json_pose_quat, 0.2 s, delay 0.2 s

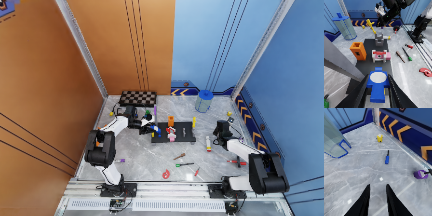R 349 -352 83, 67 -39 -63, -55 -83 -6, 33. L 324 113 149, 3 -90 -43, -100 -3 1, 39. Camera -131 52 897, 64 1 -77, 1 -100 -1
{"right": {"position": [0.349, -0.352, 0.083], "rotation": [0.097, 0.862, -0.271, 0.418], "gripper": 0.033}, "left": {"position": [0.324, 0.113, 0.149], "rotation": [0.375, 0.609, -0.585, 0.382], "gripper": 0.039}}

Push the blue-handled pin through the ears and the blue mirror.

{"right": {"position": [0.383, -0.397, 0.047], "rotation": [0.176, 0.822, -0.355, 0.409]}, "left": {"rotation": [0.374, 0.609, -0.585, 0.382], "gripper": 0.000}}
